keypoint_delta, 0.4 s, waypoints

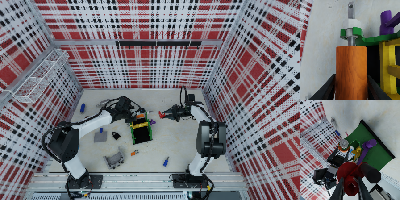R 98 713 478, -89 43 15, 27 76 -59, 22. L -101 757 504, 42 77 48, 22 42 -88, 48. Camera 879, 0 76 65, 100 0 0

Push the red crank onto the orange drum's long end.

R503527527498492493482459517 L500500500490481539510519460
